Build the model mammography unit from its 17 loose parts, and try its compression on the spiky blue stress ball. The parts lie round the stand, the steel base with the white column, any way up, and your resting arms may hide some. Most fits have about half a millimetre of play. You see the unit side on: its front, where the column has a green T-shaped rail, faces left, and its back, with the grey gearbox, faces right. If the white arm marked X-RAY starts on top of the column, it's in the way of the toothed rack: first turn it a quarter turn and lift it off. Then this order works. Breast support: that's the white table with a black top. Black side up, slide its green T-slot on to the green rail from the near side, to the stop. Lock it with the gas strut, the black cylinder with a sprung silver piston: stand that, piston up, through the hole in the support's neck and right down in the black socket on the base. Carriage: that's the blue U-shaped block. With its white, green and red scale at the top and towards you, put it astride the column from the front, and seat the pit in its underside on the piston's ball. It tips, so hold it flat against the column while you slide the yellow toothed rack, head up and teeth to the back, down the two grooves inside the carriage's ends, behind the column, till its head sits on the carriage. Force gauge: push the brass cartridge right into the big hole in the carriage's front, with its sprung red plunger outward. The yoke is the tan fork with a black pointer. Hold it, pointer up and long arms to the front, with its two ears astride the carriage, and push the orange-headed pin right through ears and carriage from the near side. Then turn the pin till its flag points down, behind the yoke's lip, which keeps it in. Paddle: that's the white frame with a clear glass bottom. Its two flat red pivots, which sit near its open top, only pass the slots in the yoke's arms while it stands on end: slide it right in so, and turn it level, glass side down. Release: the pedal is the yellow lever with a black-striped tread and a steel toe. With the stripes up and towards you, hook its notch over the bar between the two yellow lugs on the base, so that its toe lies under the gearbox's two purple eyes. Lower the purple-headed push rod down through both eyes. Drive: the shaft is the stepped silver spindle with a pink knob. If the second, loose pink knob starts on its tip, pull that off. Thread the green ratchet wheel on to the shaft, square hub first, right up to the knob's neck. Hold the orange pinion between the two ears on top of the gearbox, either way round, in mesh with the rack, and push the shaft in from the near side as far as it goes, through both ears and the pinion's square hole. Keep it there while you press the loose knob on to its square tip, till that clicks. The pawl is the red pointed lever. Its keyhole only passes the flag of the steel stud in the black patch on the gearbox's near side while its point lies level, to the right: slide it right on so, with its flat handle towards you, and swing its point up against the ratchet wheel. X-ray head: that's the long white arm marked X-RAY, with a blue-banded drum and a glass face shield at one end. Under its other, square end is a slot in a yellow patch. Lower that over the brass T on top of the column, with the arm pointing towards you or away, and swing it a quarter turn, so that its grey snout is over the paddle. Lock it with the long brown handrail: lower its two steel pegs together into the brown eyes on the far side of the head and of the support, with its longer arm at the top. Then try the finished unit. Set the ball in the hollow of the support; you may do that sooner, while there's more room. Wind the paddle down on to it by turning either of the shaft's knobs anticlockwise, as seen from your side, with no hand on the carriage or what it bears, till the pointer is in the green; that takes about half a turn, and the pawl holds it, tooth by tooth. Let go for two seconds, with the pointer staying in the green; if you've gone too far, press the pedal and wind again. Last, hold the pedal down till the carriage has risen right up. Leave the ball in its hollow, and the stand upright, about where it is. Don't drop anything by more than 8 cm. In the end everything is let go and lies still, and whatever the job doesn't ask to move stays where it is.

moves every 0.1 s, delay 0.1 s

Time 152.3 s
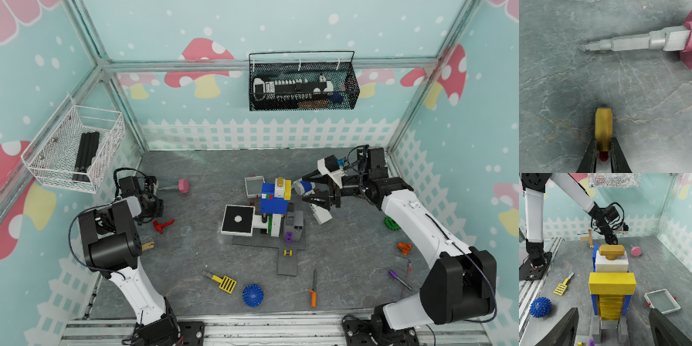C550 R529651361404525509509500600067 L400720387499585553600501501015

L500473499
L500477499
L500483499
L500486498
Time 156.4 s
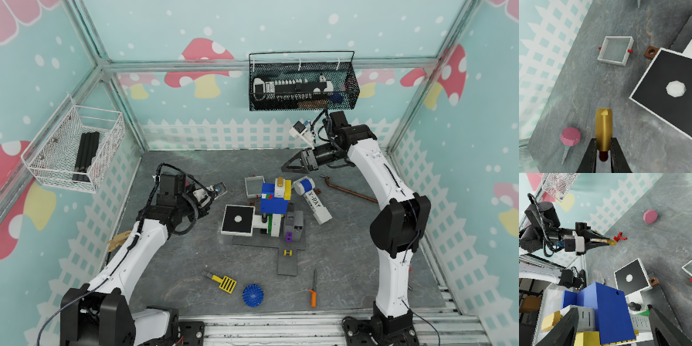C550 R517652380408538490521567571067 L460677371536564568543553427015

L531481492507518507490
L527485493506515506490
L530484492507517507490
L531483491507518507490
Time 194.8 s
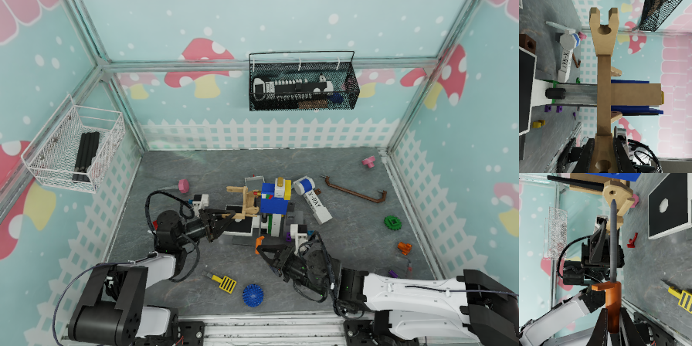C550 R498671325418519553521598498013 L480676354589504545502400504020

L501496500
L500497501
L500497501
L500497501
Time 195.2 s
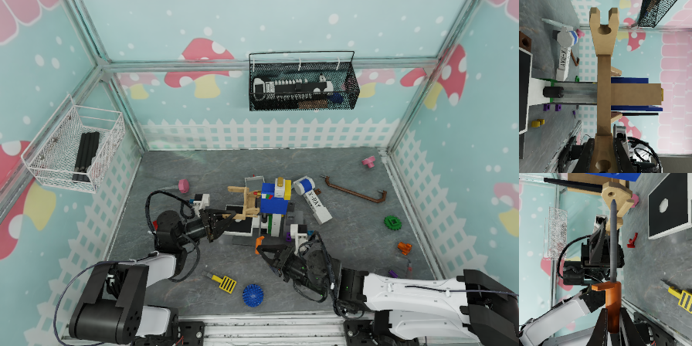C550 R498671325418519553521598498013 L480675354590503543502400503020

L500497502
L500497501
L500498501
hold
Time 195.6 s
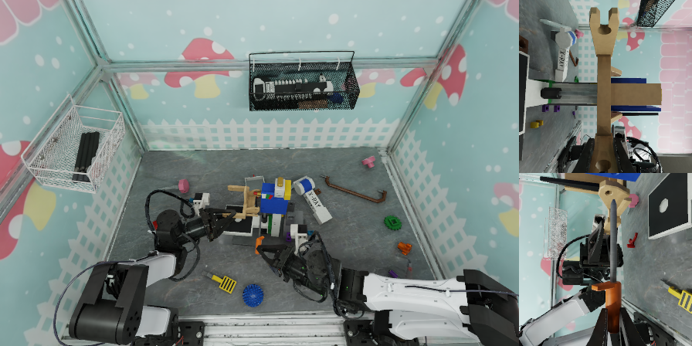C550 R498671325418519553521598498013 L480674354590502543502400501020

hold
hold
hold
hold
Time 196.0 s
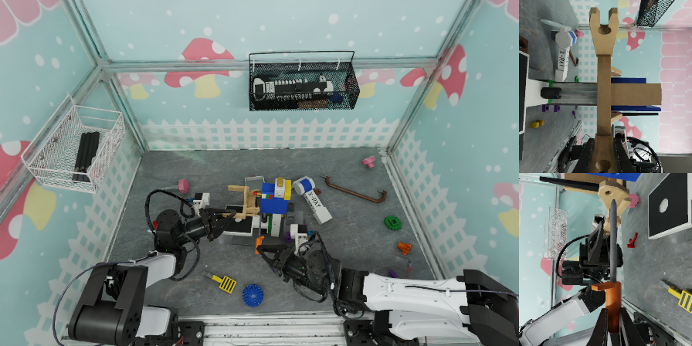C550 R498671325418519553521598498013 L480674354590503543502400502020

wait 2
L502499500
L504499500501501500490
L506499499
L506500500
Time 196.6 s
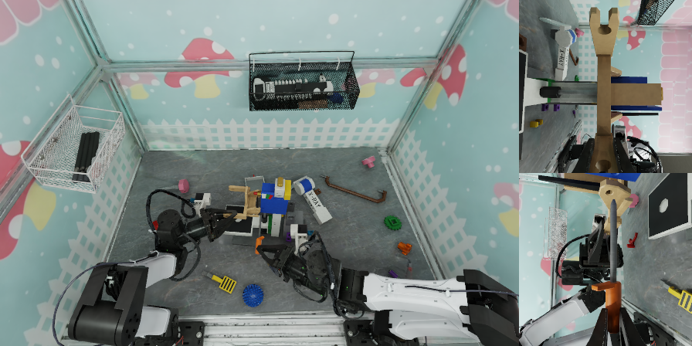C550 R498671325418519553521598498013 L481674354590503543502400502020

L505501500
L503501501
hold
hold
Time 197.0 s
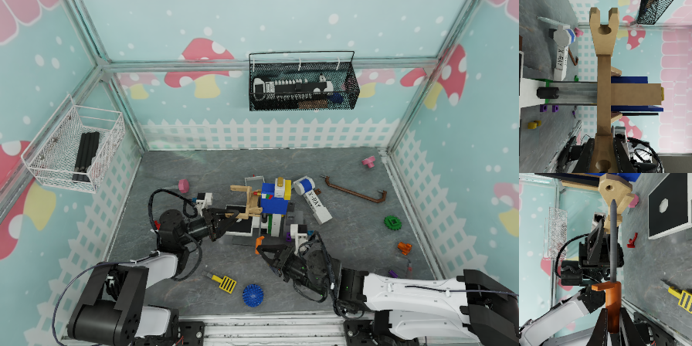C550 R498671325418519553521598498013 L482674354590503543502400501020

L503501500
L506501500
L508501500
L508501501
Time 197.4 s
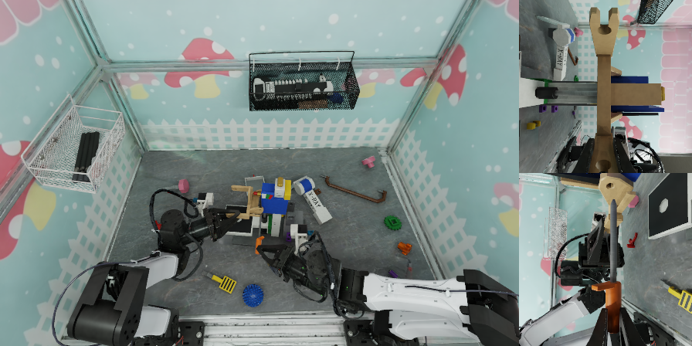C550 R498671325418519553521598498013 L484674354590503543502400501020

L505502501
L503502501
L501502501
hold
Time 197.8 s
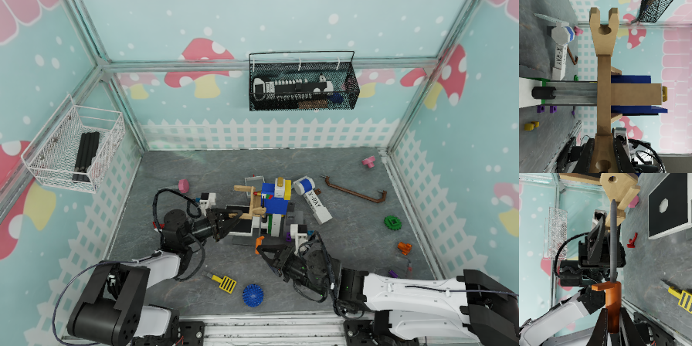C550 R498671325418519553521598498013 L485674354591503542503400501020

hold
hold
hold
hold
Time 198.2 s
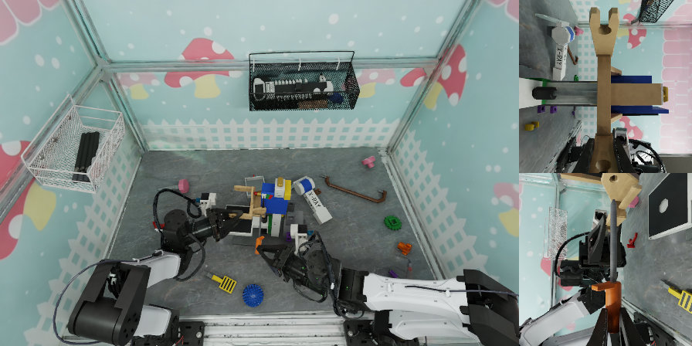C550 R498671325418519553521598498013 L485674354591503542503400501020

hold
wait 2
R501500502500501499490
R502500505
R502500506
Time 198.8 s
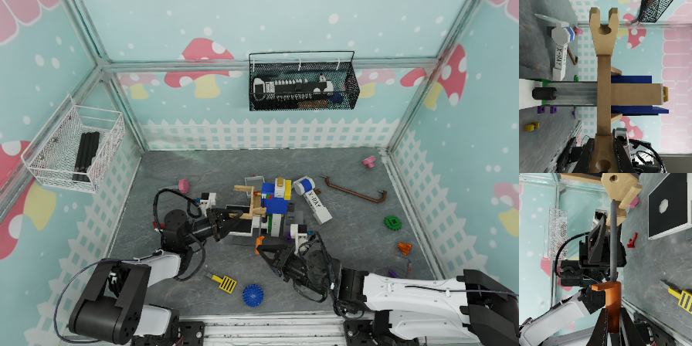C550 R499671325418519554521598497013 L485675354591503542502400501020

R502499507501502499490
R501498506
R500498504
R500497504
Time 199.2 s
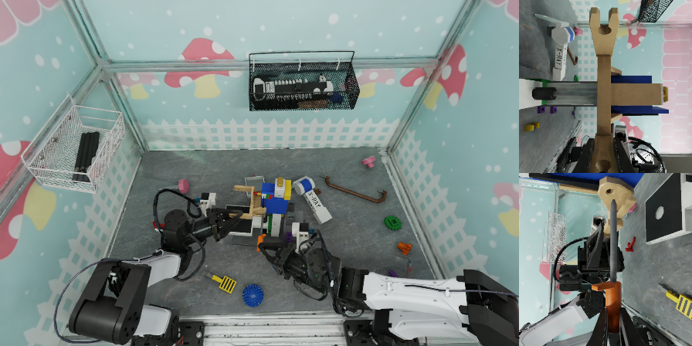C550 R500672327419520556522598497013 L485675354591503542502400501020

R498497501
R498497500
R498497499
R498497499
R498497499
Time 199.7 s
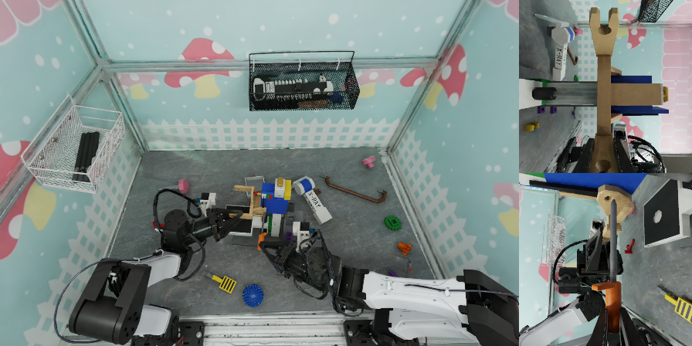C550 R500672328420520556523597497013 L485675354591503542502400501020

R498496499
R498496500
R498496500
R498495500
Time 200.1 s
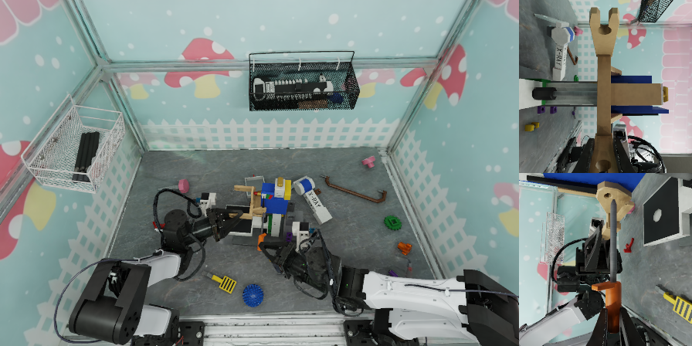C550 R500672328419521555523597497013 L485675354591503542502400501020

R499496500
R499498500
hold
R500500502
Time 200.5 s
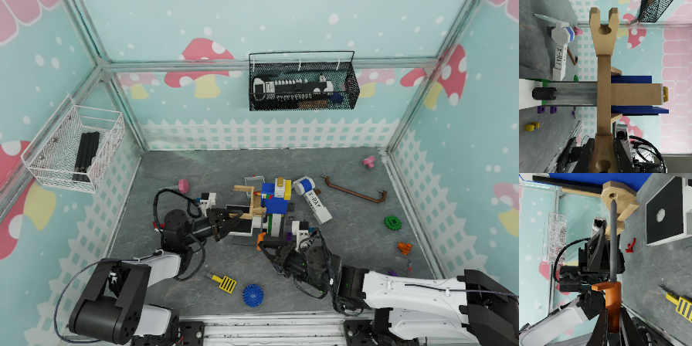C550 R500671328419520555523597498013 L485675354591503542502400501020

R500500503
R500500505
R500500505
R500499506
R501499507
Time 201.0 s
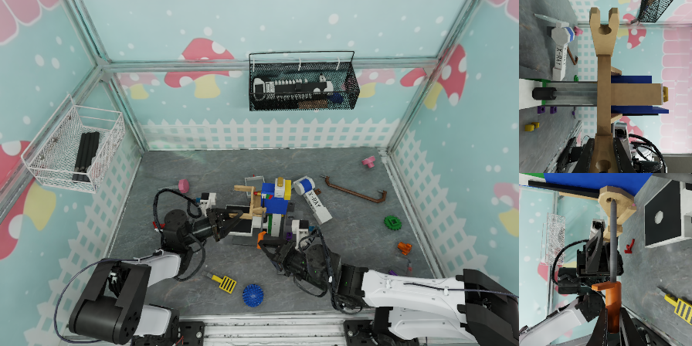C550 R500672329419521555523597497013 L485675354591503542502400501020

R501499509
R501500509
R501501510
R501501510
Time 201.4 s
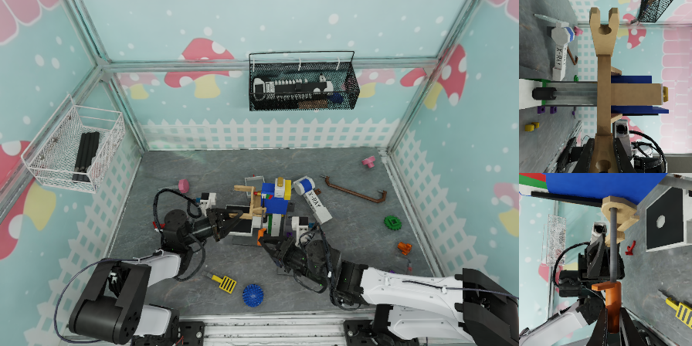C550 R500671332419520555523597498013 L485675354591503542502400501020

R501501507
R501501504
hold
hold
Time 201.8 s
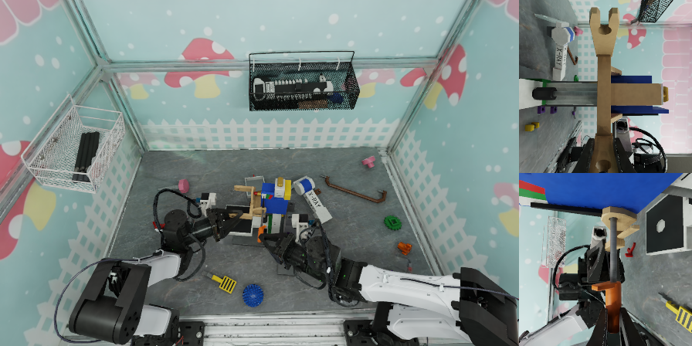C550 R500671333419520555523597498013 L485675354591503542502400501020

hold
R501500507
R501501514
R502500518
R502501517
